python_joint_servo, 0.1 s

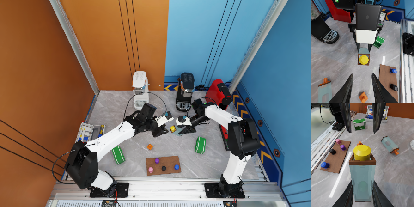R joints 16 109 79 -59 -52 -88, 299 -83 120, -21 76 -61, 97 26 0, 36. L joints -38 85 65 -28 25 24, 276 6 182, 22 -70 -68, -95 -31 1, 41. Camera -123 59 877, 64 1 -76, 1 -100 0
right.servo_j([0.276, 1.896, 1.379, -1.026, -0.915, -1.544])
right.gripper.move(0.036)
left.servo_j([-0.656, 1.482, 1.140, -0.483, 0.440, 0.420])
left.gripper.move(0.041)

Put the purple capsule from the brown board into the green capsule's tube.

right.gripper.move(0.000)
left.servo_j([-0.678, 1.506, 1.155, -0.424, 0.471, 0.421])
left.gripper.move(0.042)
